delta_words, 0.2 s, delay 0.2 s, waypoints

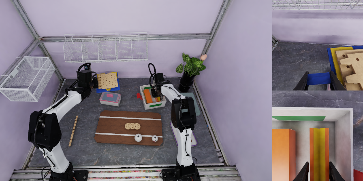R 149 829 648, -3 89 46, 98 -6 19, 35. L -302 674 653, -11 49 87, 99 4 11, 35. Camera 881, -1 77 64, 100 1 0

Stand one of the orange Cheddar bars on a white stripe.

R down 1 near 1 tipleft 1 close 35 L up 1 cw 1 close 35
